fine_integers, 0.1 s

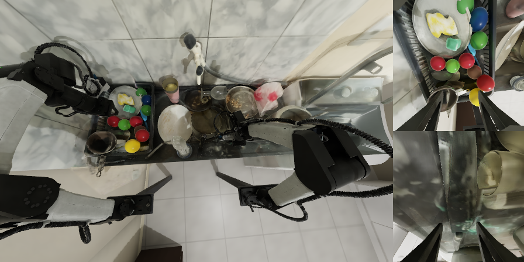R 294 -267 1, 0 -20 -98, 100 -7 1, 58. L 410 370 210, 15 -2 -99, -17 -99 0, 63. Camera 172 10 666, 27 -5 -96, -6 -100 3
29365,-26662,124,21823,20417,-2099,5847,40985,37047,20962,31094,-2600,2441,6258

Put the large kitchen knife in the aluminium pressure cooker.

29518,-26462,-1115,21865,20514,-2502,5894,40990,37018,20976,31076,-2587,2460,6326
